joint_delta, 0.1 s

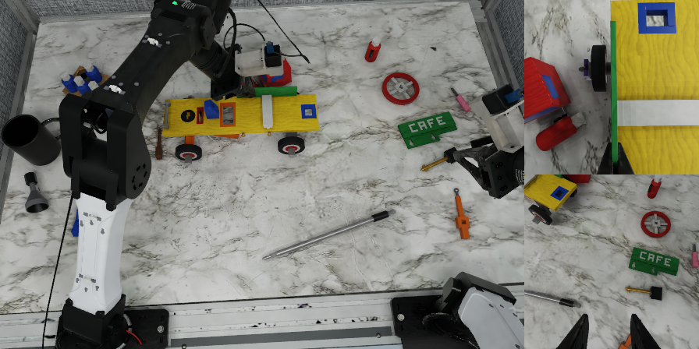R joints -25 55 56 -62 -33 -45, 235 -310 212, 58 33 -74, 49 -87 0, 35. L joints -22 136 125 -67 28 65, 441 37 99, -2 -51 -86, -100 2 1, 4. Camera -24 27 790, 38 -1 -93, -5 -100 -1

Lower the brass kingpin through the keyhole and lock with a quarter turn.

R500500500500500500501 L502494469530503496496
